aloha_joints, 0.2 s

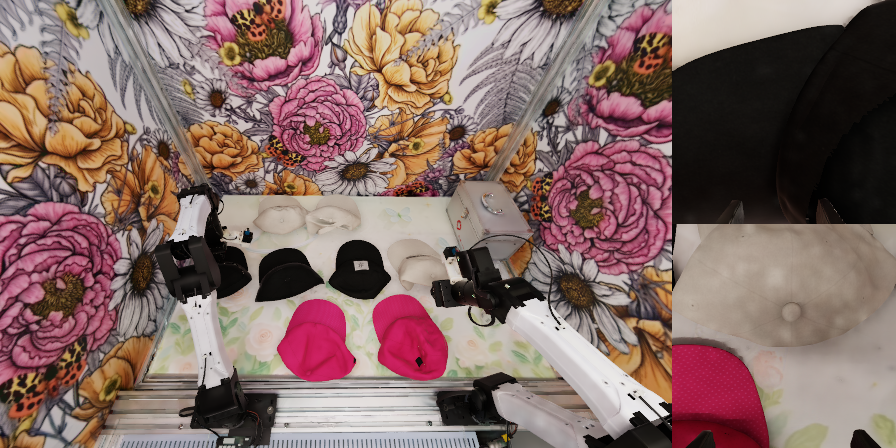R joints 13 63 46 -45 4 7, 258 -255 123, 46 4 -88, 10 -99 1, 71. L joints 16 142 133 -90 -6 94, 421 439 60, -18 5 -98, -97 -20 17, 39. Camera -60 58 795, 64 -1 -76, -1 -100 0
[0.276, 2.485, 2.322, -1.571, -0.097, 1.642, 0.41, 0.233, 1.095, 0.798, -0.792, 0.066, 0.114, 0.76]

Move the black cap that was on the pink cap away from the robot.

[0.273, 2.402, 2.335, -1.586, -0.098, 1.638, 0.42, 0.278, 1.186, 0.685, -0.571, 0.109, 0.200, 0.76]
